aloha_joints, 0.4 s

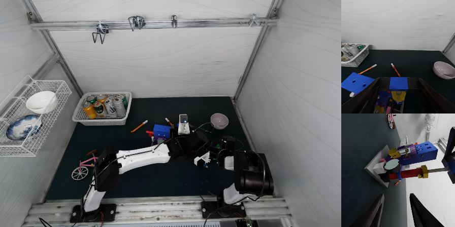R joints -10 88 19 34 -68 -106, 286 -193 92, 45 87 -22, 35 5 93, 51. L joints -70 122 104 -25 -67 -37, 331 -116 229, 96 6 -27, 5 -100 -4, 71. Camera -138 -58 879, 65 -1 -76, -2 -100 -1
[-1.218, 2.125, 1.824, -0.437, -1.171, -0.653, 0.81, -0.167, 1.531, 0.326, 0.600, -1.187, -1.844, 0.58]

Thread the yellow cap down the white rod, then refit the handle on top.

[-1.211, 2.138, 1.679, -0.288, -1.146, -0.655, 0.69, -0.167, 1.531, 0.326, 0.600, -1.187, -1.844, 0.58]
